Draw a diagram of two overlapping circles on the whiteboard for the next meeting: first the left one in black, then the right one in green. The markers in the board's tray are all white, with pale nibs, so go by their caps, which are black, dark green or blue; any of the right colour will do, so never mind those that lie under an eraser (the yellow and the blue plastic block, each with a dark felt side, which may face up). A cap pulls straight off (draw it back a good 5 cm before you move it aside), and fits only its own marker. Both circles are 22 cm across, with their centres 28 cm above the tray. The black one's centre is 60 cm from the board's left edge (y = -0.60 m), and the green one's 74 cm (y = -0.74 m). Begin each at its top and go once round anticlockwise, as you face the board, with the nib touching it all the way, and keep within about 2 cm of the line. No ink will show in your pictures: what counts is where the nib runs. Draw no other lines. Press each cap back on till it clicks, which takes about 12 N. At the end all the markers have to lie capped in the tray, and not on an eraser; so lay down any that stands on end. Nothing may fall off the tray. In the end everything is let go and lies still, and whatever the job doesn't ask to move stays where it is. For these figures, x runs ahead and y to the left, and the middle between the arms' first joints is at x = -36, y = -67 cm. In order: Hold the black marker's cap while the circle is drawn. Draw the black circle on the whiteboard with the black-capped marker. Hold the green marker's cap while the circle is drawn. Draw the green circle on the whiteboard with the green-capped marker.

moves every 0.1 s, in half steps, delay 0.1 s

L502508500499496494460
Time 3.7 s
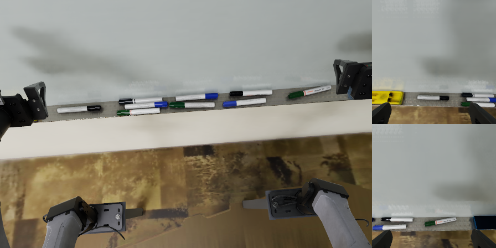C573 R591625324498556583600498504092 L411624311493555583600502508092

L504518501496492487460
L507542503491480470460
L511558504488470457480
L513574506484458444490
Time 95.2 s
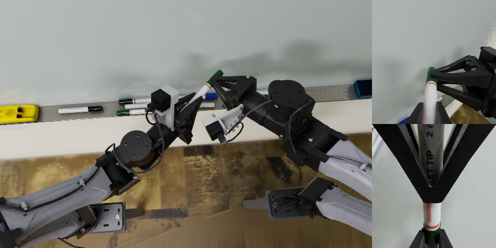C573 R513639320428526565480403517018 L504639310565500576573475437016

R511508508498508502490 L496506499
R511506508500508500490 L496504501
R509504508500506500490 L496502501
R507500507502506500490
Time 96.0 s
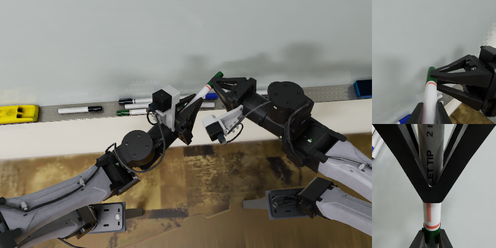C573 R513641320429527565481404519018 L505641310566502575573475437016

R507496507 L496496501
R507496507 L496496501
R505498507 L496496501
R500498500502500500490 L498496502502498498523
R495498495500496500490 L498496502502498498523
R495498495 L498496500502500498519
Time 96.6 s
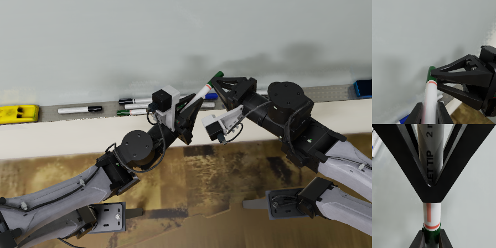C573 R514640321431526567481403518018 L504641310565503576574475437028

R483506481496486499490 L502488500503502494500
R480508476494482499490 L496482489503502494500
R476510473494480501490 L488482477505502495500
R476524465494478501490 L464482453505502495500
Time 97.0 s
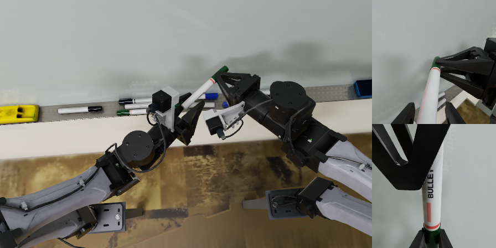C573 R516639323434524571482403517018 L503642310564504576575476438037

R477538459494478501490 L446486431503502494500
R488570445483484505490 L441490426
R496592434474490509490 L445494435
R512580435455504524490 L461506456
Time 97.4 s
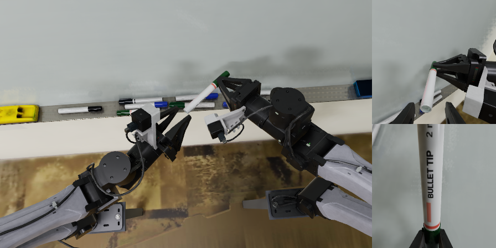C573 R518645321435525572482403518018 L494639299566499576573474436037

R525558442440516536490 L475516473497498507500
R535536452432526546490 L488520488497498507500
R542550451424530547490 L497518495497500507500
R546576452416530545490 L500512498
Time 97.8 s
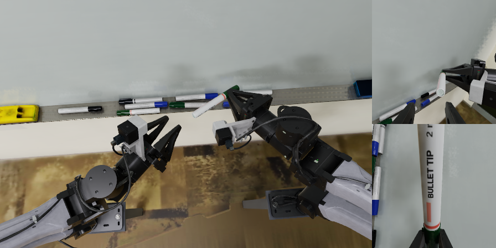C573 R525648316440525576505407535018 L490639295565500576574474437037

R548590452411532542490 L502504498
R549592454410534544490
R551590457412538545490 L503496496
R552590459416542545490 L503496496
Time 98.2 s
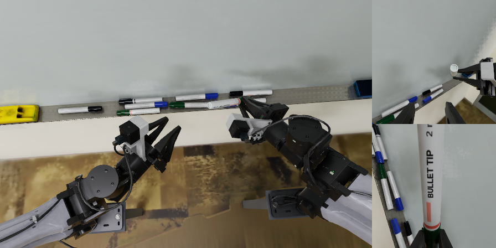C573 R534652313448534579537426556018 L490641295565502576574475438037

R552590461416542547490 L502496498
R552588463418544548490 L502496498
R551586467421546550490 L502496498
R545582466423546553490 L502496498
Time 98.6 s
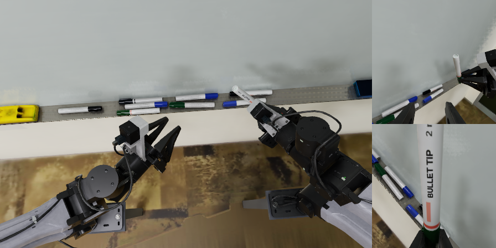C573 R545658312460544580569456558018 L490641295565502576574475438037

R543578467427546554490 L502496498
R538576470431546556490 L500496498
R532570471432544559490
R525566474435544563490
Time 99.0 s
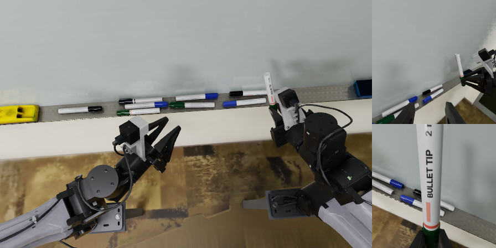C573 R558664313475554581592488536018 L490641295565502576574475438037

R520564477437546564490
R515560483441546566490
R512554488445548567490
R513546494451550568490
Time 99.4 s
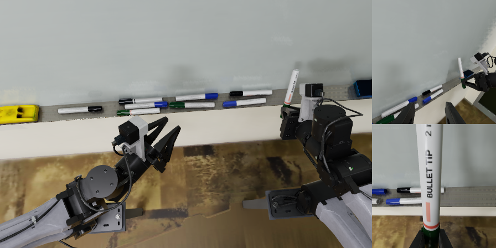C573 R569672315487565575599517503018 L490640295565501576574475438037

R510538502455552569490
R506528509461554568490
R505522519465556569490
R505518525471558568490
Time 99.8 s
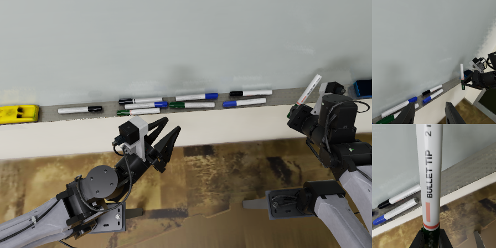C573 R578680316496576565586537464018 L490640295565501576574475437037

R508516534475562567490
R509516538478564565490
R508514542480566563490
R510516547482568564490
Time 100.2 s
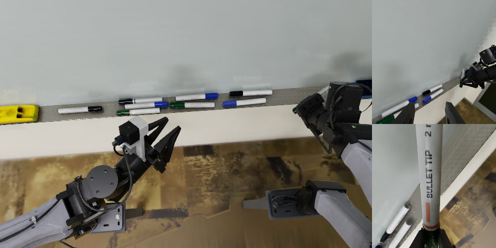C573 R586685321501582557556546431018 L490640295565501576574475437037

R510520547482570562490
R499538549484556554490
R489556551487540546490
R475564544491522537490
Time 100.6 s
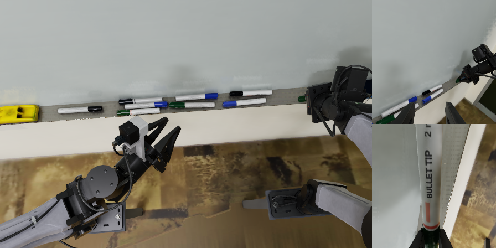C573 R592690328504586551518549415018 L490640295565501576574475437037

R470562541495508528490
R469542535500500522490
R466530528500496520490
R465518516498494520490
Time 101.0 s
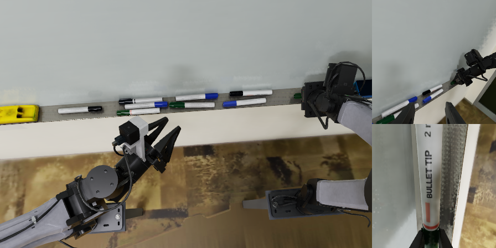C573 R593698334504587549507549413018 L490640295565501576574475437037

R462514507496492520490
R464514499492492519490
R462516495490490519490
R461516493490490519490
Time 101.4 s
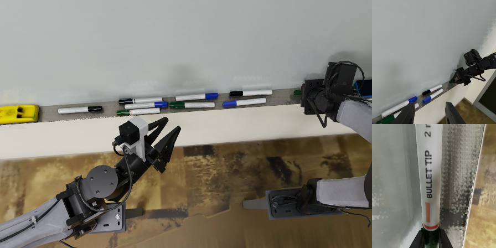C573 R594698336505585552506552415018 L490640295565501576574475437037

R461518491488490518490
R465514491490492519490
R467510490491492517490
R471508491494492513490
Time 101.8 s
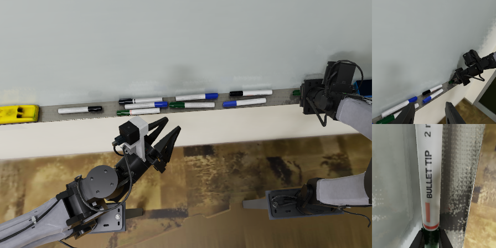C573 R593700337502586550505550414018 L490640295565501576574475437037

R479506490494494509490
R487506494497496506490
R494502497
hold
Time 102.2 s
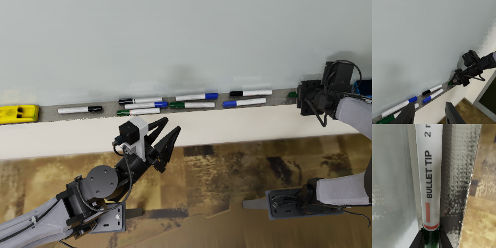C573 R589700335496588548505548413018 L490640295565501576574475437037

hold
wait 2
R502500500500500498517
R502500500500500498517
R502500500500500498515
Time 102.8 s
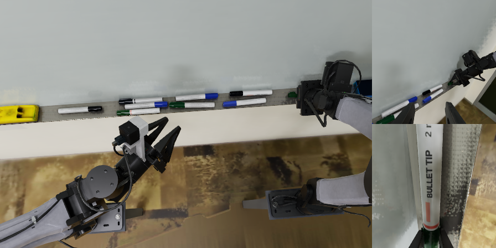C573 R589700336496587549505549413025 L490640295565501576574475437037

R503504494
R501504494
R501504494
R501504494
R501504494
R501492494
R501480492
R501456482
R502430476
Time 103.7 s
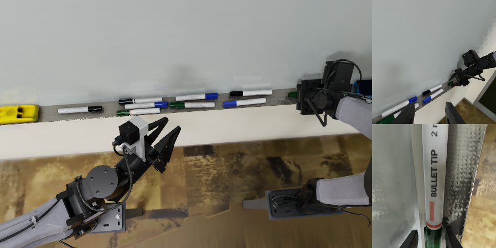C573 R589700335496588548505548412033 L490640295565501576574475437037

R506402469
R507388461
R506400456
R507416452
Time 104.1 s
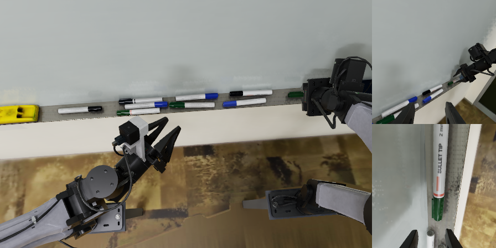C573 R588687331496587550505550413033 L490640295565501576574475437037

R508444459
R506460469
R506472481
R505476493
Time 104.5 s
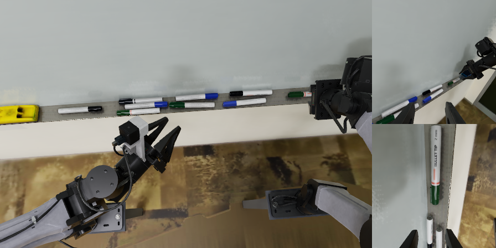C573 R589680325496588547505547412033 L490640295565501576574475437037

R506476501
R505474505506498499500
R506472509508498499500
R506472509508500499500
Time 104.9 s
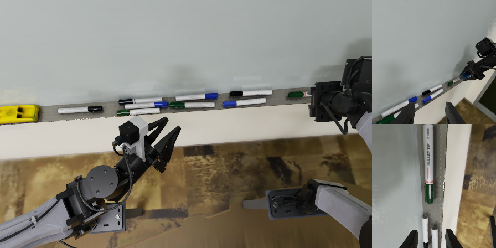C573 R589680323496589545505545411033 L490640295565501576574475437037

R504476509508500499500
R501486504
R500496502
hold
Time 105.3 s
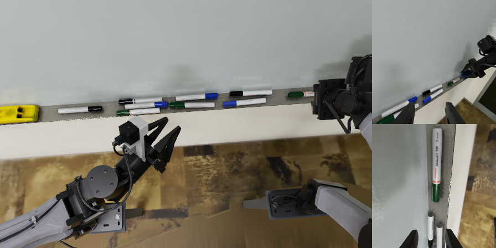C573 R589677324496588548505548412033 L490640295565501576574475437037

hold
hold
hold
hold
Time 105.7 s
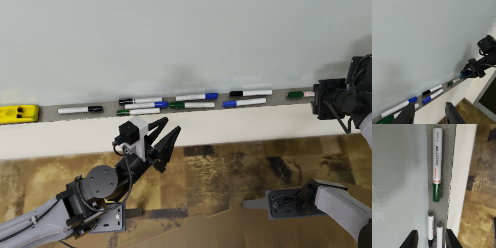C573 R589677324496588548505548413033 L490640295565501576574475437037

hold
hold
hold
hold
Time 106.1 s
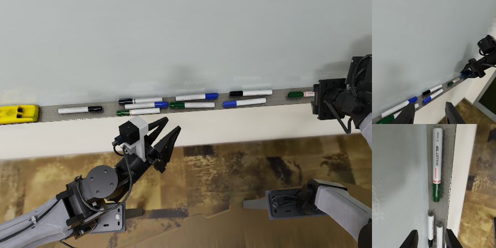C573 R589677324496588548505548413033 L490640295565501576574475437037

hold
hold
hold
hold
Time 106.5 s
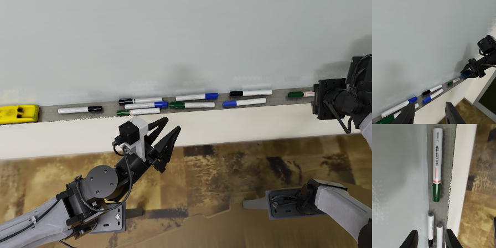C573 R589677324496588548505548413033 L490640295565501576574475437037

done
